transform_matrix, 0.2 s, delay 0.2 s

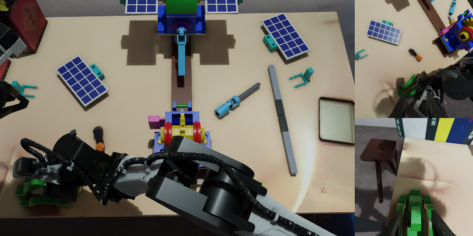R 207 309 87, -3 89 -46, 100 4 1, 40. L 301 281 308, 29 -37 -88, -56 -81 16, 28. Camera 12 -7 856, 41 0 -91, -1 -100 -1
right matrix: -0.031 0.999 -0.028 0.207 0.462 0.039 0.886 0.309 0.887 0.014 -0.462 0.087; gripper: 0.040
left matrix: 0.776 -0.561 0.289 0.301 -0.449 -0.812 -0.373 0.281 0.444 0.159 -0.882 0.308; gripper: 0.028

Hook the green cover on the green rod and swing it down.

right matrix: -0.006 1.000 -0.013 0.209 0.490 0.014 0.872 0.306 0.872 -0.001 -0.490 0.080
left matrix: 0.776 -0.562 0.287 0.301 -0.449 -0.812 -0.373 0.281 0.443 0.160 -0.882 0.308; gripper: 0.029
